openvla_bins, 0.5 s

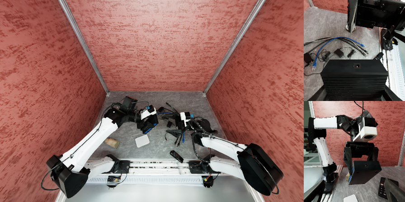R 92 129 545, -98 -14 -14, 1 -76 65, 92. L -2 128 581, 80 31 51, 17 69 -70, 67. Camera 800, 1 -64 -77

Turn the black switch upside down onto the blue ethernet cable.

128 128 129 128 128 128 255 144 115 99 138 163 115 144
